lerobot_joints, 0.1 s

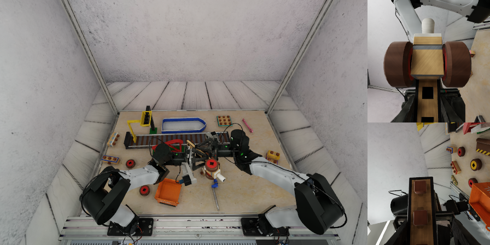R joints 29 80 44 23 -56 87, 259 -3 246, 8 99 -13, -15 -12 -98, 52. L joints -38 87 36 62 57 73, 203 -36 267, -9 -99 11, -13 -9 -99, 31. Camera -125 54 880, 66 1 -75, 0 -100 -1
{"right_j1.pos": 29.2, "right_j2.pos": 80.4, "right_j3.pos": 43.6, "right_j4.pos": 23.4, "right_j5.pos": -56.3, "right_j6.pos": 86.9, "right_grip.pos": 57, "left_j1.pos": -38.0, "left_j2.pos": 86.6, "left_j3.pos": 35.9, "left_j4.pos": 62.1, "left_j5.pos": 56.6, "left_j6.pos": 73.2, "left_grip.pos": 34}

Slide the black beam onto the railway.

{"right_j1.pos": 29.2, "right_j2.pos": 80.5, "right_j3.pos": 45.4, "right_j4.pos": 23.3, "right_j5.pos": -56.1, "right_j6.pos": 86.7, "right_grip.pos": 57, "left_j1.pos": -38.0, "left_j2.pos": 86.5, "left_j3.pos": 35.9, "left_j4.pos": 62.4, "left_j5.pos": 56.7, "left_j6.pos": 73.5, "left_grip.pos": 0}
